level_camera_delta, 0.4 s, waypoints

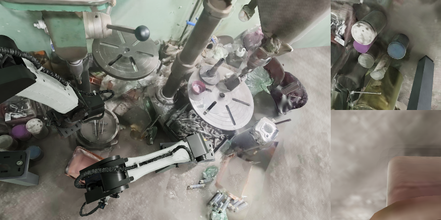R 27 1070 84, -5 99 10, -94 -8 34, 4. L -185 762 255, -36 93 13, 64 34 -69, 35. Camera 1100, 25 88 41, 96 -27 0

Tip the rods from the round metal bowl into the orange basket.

R453484483502511514496 L520516497494504501499
